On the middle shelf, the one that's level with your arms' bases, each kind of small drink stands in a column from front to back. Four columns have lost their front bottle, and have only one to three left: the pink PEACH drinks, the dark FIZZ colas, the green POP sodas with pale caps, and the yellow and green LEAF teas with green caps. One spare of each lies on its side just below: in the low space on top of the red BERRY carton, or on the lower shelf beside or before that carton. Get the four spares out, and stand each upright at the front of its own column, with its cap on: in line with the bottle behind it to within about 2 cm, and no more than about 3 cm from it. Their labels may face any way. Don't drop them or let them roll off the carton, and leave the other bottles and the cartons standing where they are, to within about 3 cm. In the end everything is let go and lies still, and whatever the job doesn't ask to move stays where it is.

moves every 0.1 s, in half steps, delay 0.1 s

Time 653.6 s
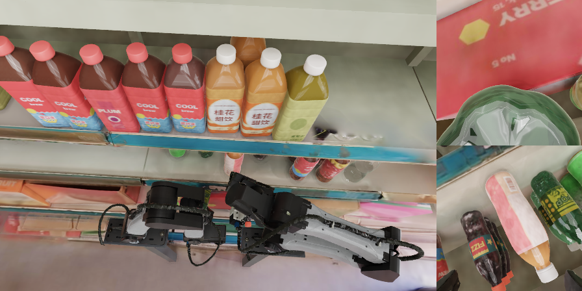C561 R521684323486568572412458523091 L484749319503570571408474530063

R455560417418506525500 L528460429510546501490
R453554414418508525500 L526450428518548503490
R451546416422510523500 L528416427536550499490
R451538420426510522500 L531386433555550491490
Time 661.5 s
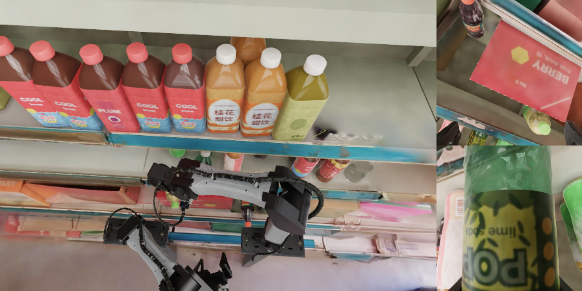C561 R488690338522571566408493539063 L498759274507552585413545479091

R513480541537502465490 L506554481482476475500
R519470531532500471490 L503532488487484483500
R524464522526498474490 L501516494491488491500
R526464518524498474490 L500510498493490493500
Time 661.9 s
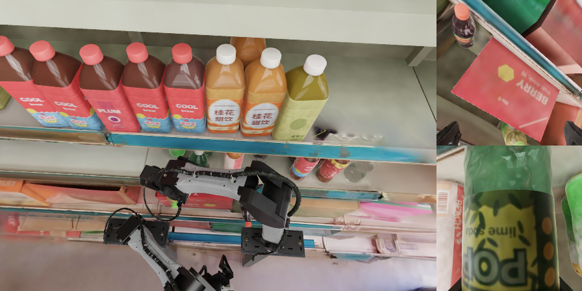C561 R486692343528564572409496540063 L499767271505558581421552467091

R527468516522498474490 L498508500496492494500
R527470516522498474490 L500508500498494494500
R527474514520498474490 L500506500498494496500
R523476512518498476490 L498504500
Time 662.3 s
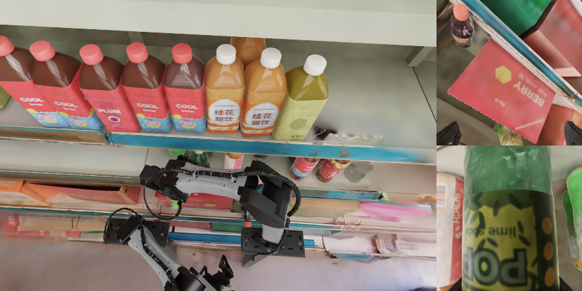C561 R486691343530561573408496540063 L499768271504559580423553464091

R517480511515498483490
R513484509513498487490
R509486507509498493490
R504492506508498495490
